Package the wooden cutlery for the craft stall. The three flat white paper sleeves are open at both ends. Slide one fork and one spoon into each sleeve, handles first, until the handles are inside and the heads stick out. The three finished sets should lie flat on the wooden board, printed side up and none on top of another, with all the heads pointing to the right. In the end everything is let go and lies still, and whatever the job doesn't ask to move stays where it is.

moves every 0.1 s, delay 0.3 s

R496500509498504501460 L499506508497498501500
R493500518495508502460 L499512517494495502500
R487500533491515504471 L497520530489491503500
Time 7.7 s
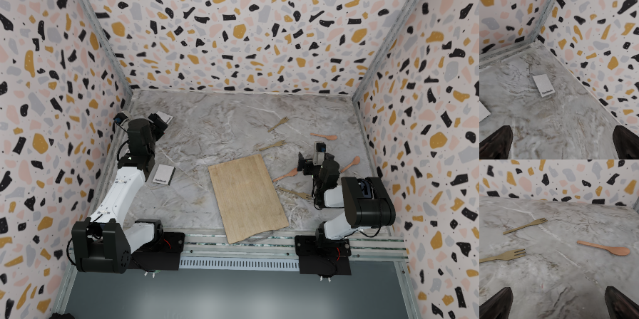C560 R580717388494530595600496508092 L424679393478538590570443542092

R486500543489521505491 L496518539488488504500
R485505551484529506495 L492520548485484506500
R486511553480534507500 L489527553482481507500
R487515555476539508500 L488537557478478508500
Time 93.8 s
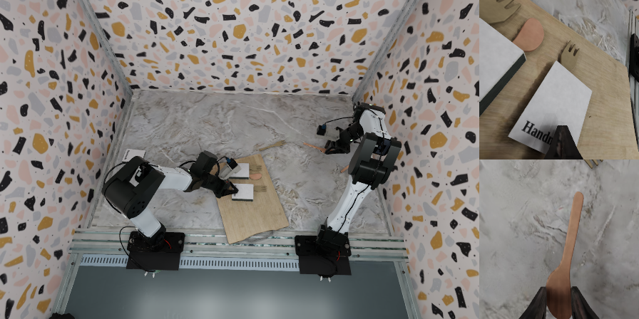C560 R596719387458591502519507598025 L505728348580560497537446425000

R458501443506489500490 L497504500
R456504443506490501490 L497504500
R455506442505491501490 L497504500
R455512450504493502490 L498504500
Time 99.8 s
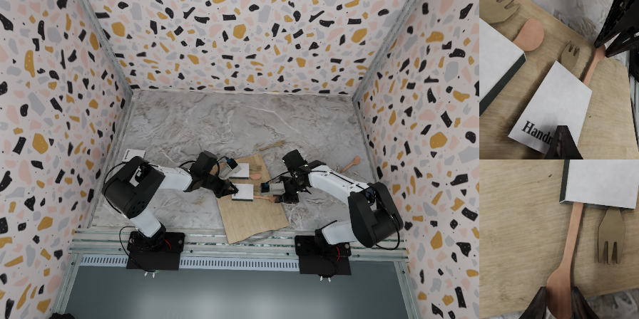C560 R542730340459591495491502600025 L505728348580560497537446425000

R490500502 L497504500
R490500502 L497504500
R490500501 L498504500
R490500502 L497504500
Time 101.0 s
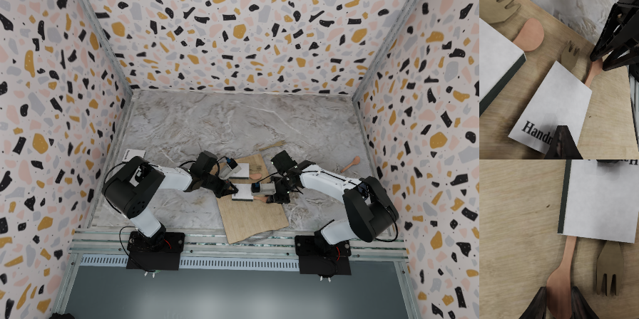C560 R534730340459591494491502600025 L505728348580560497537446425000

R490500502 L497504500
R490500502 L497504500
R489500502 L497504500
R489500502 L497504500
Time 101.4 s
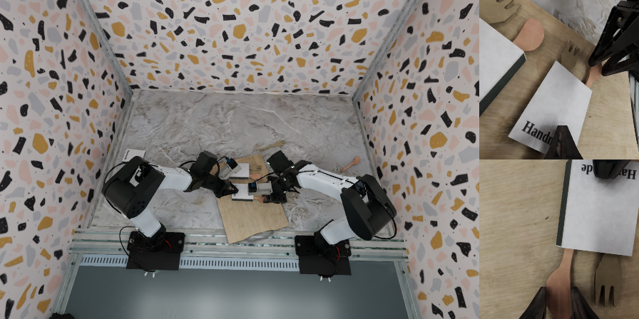C560 R531730340459591494491502600025 L505728348580560497537446425000

R489500502 L497504500
R492500502 L497504500
R495500501 L497504500
R497500500 L497504500
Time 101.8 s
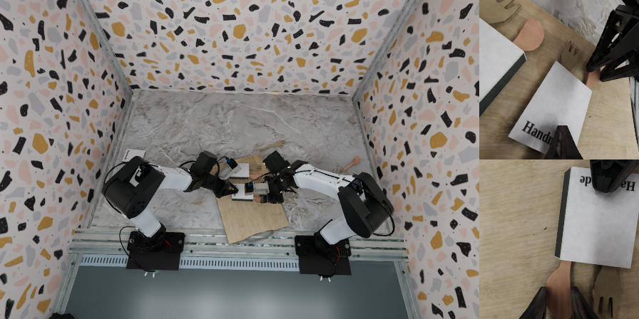C560 R528730340460591494491502600025 L505728348580560497537446425000

R497500500 L497504500
R497500500 L497504500
R497500500 L498504500
R498499500 L497504500
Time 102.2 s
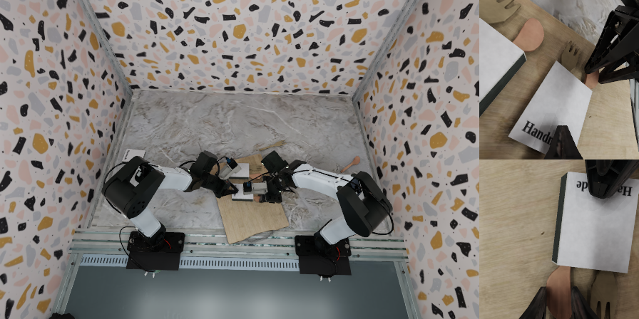C560 R527730341460591495492502600025 L505728348580560497537446425000

L497504500
L497504500
L497504500
R499499500499500500514 L497504500
R499499500499500500507 L497504500
R499499499499500500505 L497504500
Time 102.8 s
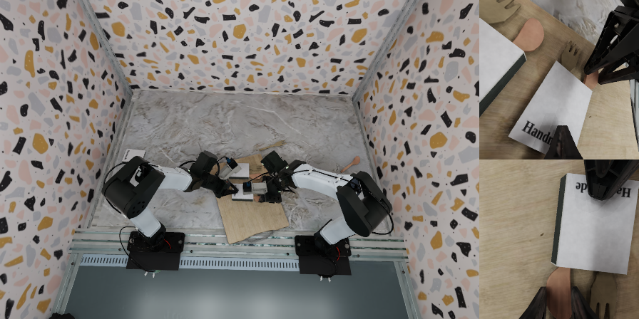C560 R527730341460591495492501600025 L505728348580560497537446425000

R501500498 L497504500
R501496498 L494496500
R502492498 L490487500
R502484500 L479476502500501505500
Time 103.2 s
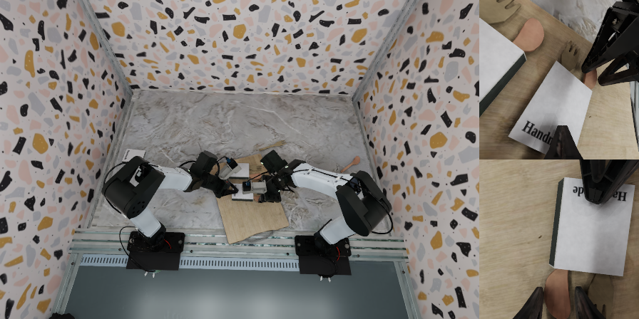C560 R526730341459591495491501600032 L505728348580560497537446425000

R502477501 L471465505501503506500
R506469509500499500500 L460461511504508508500
R509464518501498500500 L453460515506513509500
R517471534500495500512 L440470515506516512540
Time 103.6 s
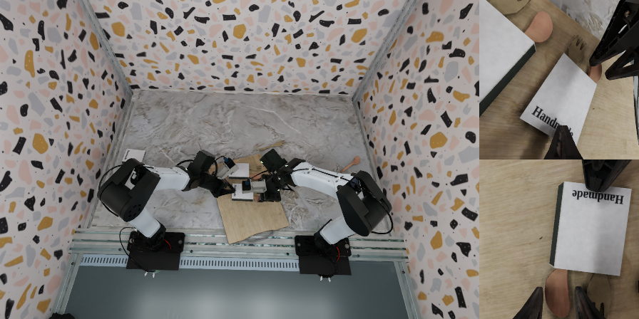C560 R526728342459591495491502600032 L501727349576565498543447427000

R524481545500492499512 L431480511505519514540
R530496553498489498507 L427488508504521515540
R532503556497486497500 L427492508503523515540
R532505558498484498500 L429491510504524515540
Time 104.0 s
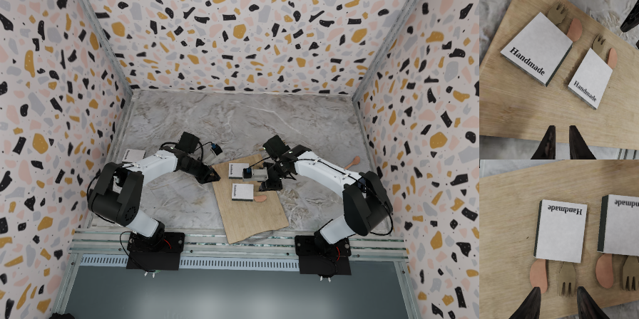C560 R527717351457590497492499600040 L484719359566575501548458423026

R531504559499483499500 L430489513505523515526
R531506557498482499500 L430489515506523515510
R531508555497483499500 L429490517506522515500
R529511549496484499500 L428492519506521515500
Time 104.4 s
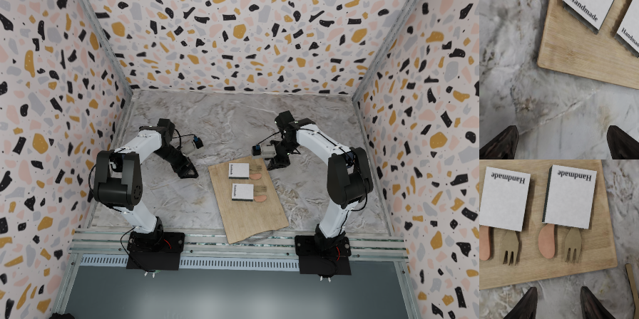C560 R536717375459591494485499599043 L458720368550587495544470415085

R529513542495485499500 L428493521506520515500
R526515530494486499500 L428495522506519515500
R523516523493488498500 L429496524506519516500
R521516508492491498500 L433498523506518515500
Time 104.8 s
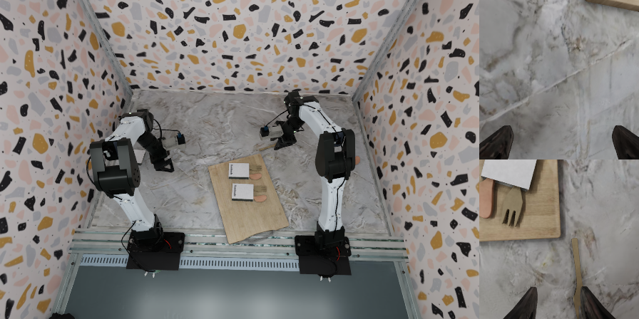C560 R544719400459591493473496596043 L434721376531595493535482408091

R520516499491493498500 L437499523506517514500
R517512488491496498500 L446499522506515512500
R514507487492497498500 L453499523507514510500
R510505487494498498500 L464498521506510506500
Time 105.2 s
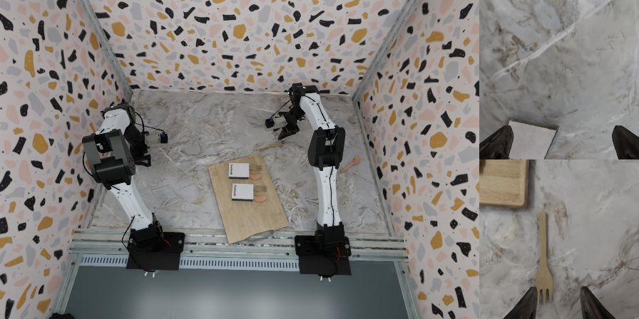C560 R548723413460591491465493594043 L413723384514599494525491404091

R509504488494498498500 L471498520506507502500
R509505490495499498500 L484495516505505500500
R508505490495499498500 L494492512505504498500
R508505492496499498500 L501489510505503497500
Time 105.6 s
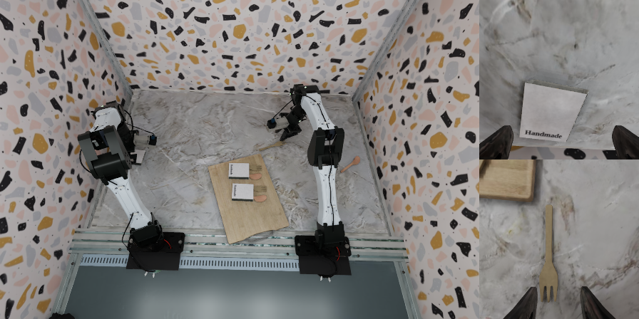C560 R550725412460591487463497593043 L395727389499600495514495401091

R507505493496499498500 L503489510505502497500
R505505495497500498500 L504489510505502497500
R503504497 L504489509505501497500
R501503499 L504490508504501497500
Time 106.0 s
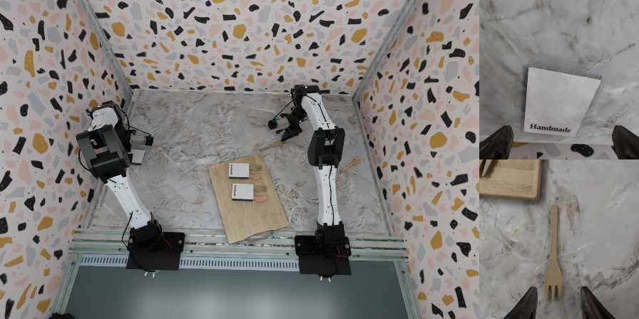C560 R551725411460591485462499592043 L391728390497600495512495401091

R500502500 L505493505503500497500
L505495502502500497500
L504497499
L503497498
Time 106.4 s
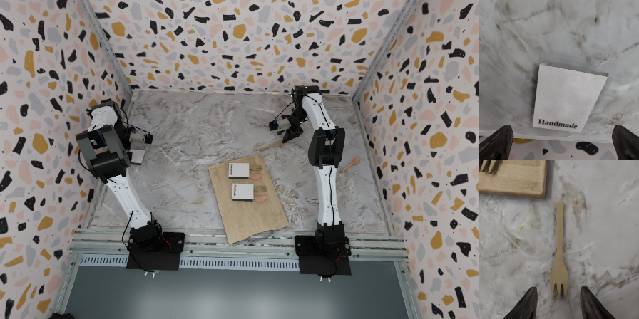C560 R552725410462591483462501592043 L391726392498600498511498401091

L501497498
L500497499
L499497499
L499497500
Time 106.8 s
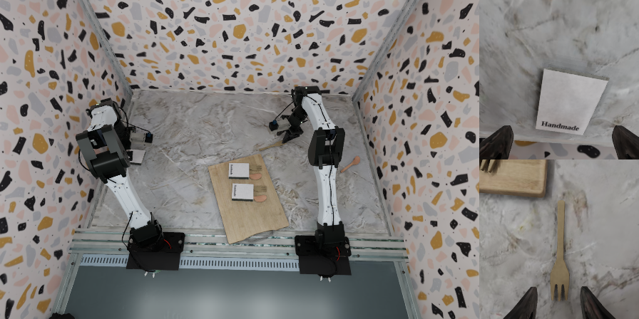C560 R553726410462591482462502592043 L392726392501600499510499401091

L499497500
L499497500
L499498500
L499498500
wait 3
